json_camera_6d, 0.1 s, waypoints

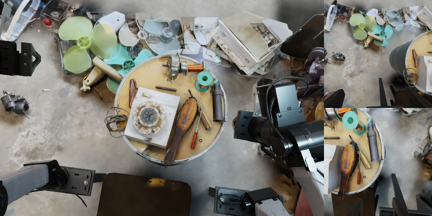R 215 42 646, -9 -5 99, 98 17 9, 45. L -335 -119 569, 7 -20 98, 99 12 -5, 92. Camera 822, 0 -26 -97
{"right": {"position": [0.215, 0.042, 0.646], "rotation": [0.176, -0.984, -0.033, 0.980, 0.172, 0.095], "gripper": 0.045}, "left": {"position": [-0.335, -0.119, 0.569], "rotation": [0.105, -0.973, -0.204, 0.992, 0.117, -0.048], "gripper": 0.092}}

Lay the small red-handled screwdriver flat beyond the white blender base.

{"right": {"position": [0.190, 0.055, 0.661], "rotation": [0.231, -0.972, -0.053, 0.969, 0.224, 0.104], "gripper": 0.044}, "left": {"position": [-0.335, -0.119, 0.569], "rotation": [0.105, -0.973, -0.204, 0.992, 0.117, -0.048], "gripper": 0.092}}
